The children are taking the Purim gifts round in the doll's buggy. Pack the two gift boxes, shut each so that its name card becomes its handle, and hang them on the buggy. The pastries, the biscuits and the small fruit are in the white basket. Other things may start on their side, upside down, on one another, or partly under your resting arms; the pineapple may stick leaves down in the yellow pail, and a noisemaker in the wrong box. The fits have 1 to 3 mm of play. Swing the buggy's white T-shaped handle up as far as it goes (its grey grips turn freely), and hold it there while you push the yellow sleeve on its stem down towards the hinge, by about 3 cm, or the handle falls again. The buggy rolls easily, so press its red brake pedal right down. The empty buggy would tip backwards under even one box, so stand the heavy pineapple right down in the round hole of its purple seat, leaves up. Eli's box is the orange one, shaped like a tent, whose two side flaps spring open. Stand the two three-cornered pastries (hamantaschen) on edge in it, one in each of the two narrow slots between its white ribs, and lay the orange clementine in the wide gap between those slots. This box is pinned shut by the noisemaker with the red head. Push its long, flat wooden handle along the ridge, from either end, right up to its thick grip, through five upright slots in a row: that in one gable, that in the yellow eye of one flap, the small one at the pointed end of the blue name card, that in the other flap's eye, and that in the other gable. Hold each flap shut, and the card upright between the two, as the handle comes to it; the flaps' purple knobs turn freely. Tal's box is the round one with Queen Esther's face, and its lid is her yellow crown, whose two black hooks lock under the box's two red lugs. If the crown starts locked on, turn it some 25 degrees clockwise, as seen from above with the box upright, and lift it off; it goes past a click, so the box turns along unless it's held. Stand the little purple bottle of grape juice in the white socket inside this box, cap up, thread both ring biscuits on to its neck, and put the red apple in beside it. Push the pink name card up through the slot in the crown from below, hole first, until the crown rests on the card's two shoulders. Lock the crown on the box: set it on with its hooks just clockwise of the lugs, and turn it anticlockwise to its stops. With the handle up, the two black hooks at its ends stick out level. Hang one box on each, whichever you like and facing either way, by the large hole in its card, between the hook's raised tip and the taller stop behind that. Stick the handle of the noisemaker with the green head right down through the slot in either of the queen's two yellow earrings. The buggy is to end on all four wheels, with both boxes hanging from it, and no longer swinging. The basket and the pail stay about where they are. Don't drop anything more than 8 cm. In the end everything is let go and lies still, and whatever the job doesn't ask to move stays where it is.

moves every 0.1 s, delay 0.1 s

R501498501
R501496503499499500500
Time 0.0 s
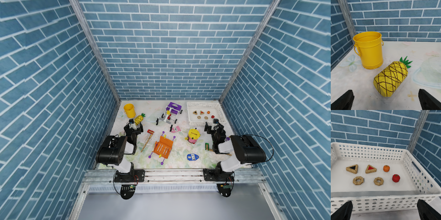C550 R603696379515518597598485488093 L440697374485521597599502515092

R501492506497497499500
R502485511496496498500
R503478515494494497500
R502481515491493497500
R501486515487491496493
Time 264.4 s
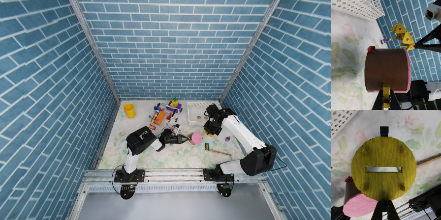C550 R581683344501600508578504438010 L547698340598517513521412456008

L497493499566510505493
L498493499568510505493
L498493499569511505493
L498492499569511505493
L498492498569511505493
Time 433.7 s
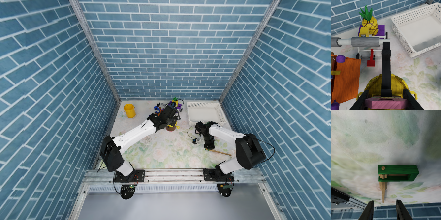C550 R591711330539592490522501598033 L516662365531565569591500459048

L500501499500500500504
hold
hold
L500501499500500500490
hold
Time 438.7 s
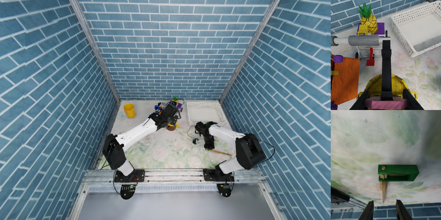C550 R591711330539592490522501597033 L517664367530567568591500459048

L501496502502500499504
L501497502
L501497502501500499490
L501497501
L501497501501500499504
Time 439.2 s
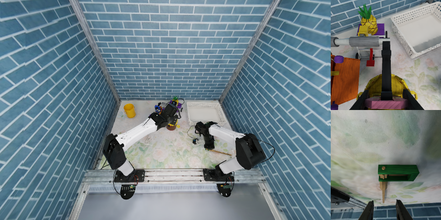C550 R591711330539592490522501597033 L517663368531566568591500459048

L501497501
L500498501
L499500500500500500490
L499502498
L499502498499500501504
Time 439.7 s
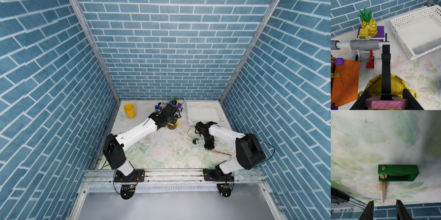C550 R591711330539592490522501597033 L518662368532565569591500459048

L499502498
L499502499
L499502499499500501490
L499501499
L499501499499500501504
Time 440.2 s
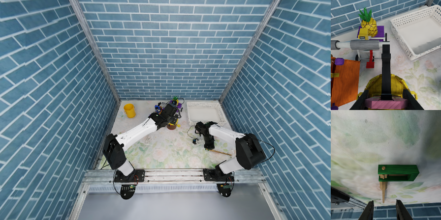C550 R591711330539592490522501597033 L518662368532565569591500459048

L499501499
hold
L499502499500500500490
L499502499
L499503499500500500504
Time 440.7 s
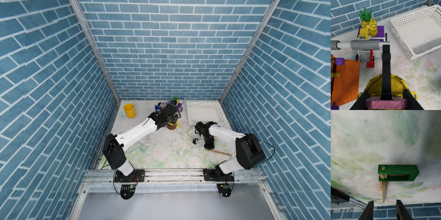C550 R591711330539592490522501597033 L518662368531565569591500459048

L499503499
L499503499
L499503499500500500490
L499503499
L500502499500500500504
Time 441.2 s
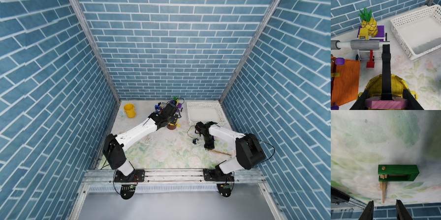C550 R591711330539592490522501597033 L518662368531565569591500459048

hold
hold
L500499499500500500490
hold
L499499499500500500504
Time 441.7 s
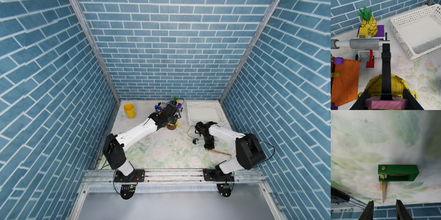C550 R591711330539592490522501597033 L518663368531565569591500459048

L500499501
L502498503
L503498506500500500490
L504498509
L504498509500500500504
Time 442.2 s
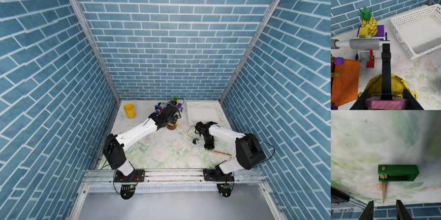C550 R591711330539592490522501597033 L518663368531565569591500459048

L505498508
L504499506500500500490
L504499506
L504499505500500500504
L504499505
